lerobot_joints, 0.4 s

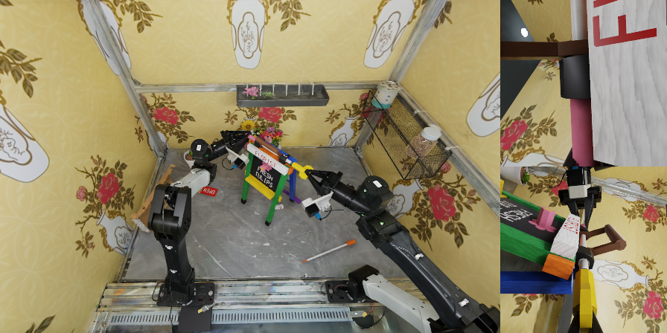R joints 21 49 45 5 -25 -104, 270 -121 370, 68 73 1, -17 15 97, 7. L joints -13 112 78 64 56 75, 460 72 372, 32 -91 27, 26 -19 -95, 17. Camera -140 64 889, 65 0 -76, -1 -100 -1
{"right_j1.pos": 20.6, "right_j2.pos": 49.1, "right_j3.pos": 45.2, "right_j4.pos": 4.9, "right_j5.pos": -25.1, "right_j6.pos": -103.7, "right_grip.pos": 7, "left_j1.pos": -12.7, "left_j2.pos": 111.6, "left_j3.pos": 77.6, "left_j4.pos": 64.2, "left_j5.pos": 56.3, "left_j6.pos": 75.3, "left_grip.pos": 18}

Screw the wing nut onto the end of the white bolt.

{"right_j1.pos": 20.3, "right_j2.pos": 48.5, "right_j3.pos": 45.3, "right_j4.pos": 3.0, "right_j5.pos": -25.1, "right_j6.pos": -103.4, "right_grip.pos": 0, "left_j1.pos": -12.5, "left_j2.pos": 111.5, "left_j3.pos": 77.3, "left_j4.pos": 64.0, "left_j5.pos": 56.0, "left_j6.pos": 75.4, "left_grip.pos": 15}
